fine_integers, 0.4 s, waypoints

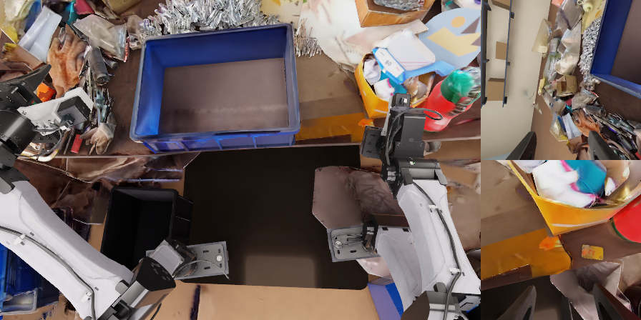R 241 -288 87, 55 -18 -82, -31 -95 1, 61. L 312 325 416, 86 -30 -41, -46 -14 -87, 51. Camera 10 -3 873, 27 8 -96, -11 -99 -11
24054,-28822,8661,28659,-4533,9114,6055,31166,32490,41554,-15827,16528,-13220,5129

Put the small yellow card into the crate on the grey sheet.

25296,-34488,4692,27040,-5370,11654,5984,31178,32504,41532,-15835,16530,-13217,5224
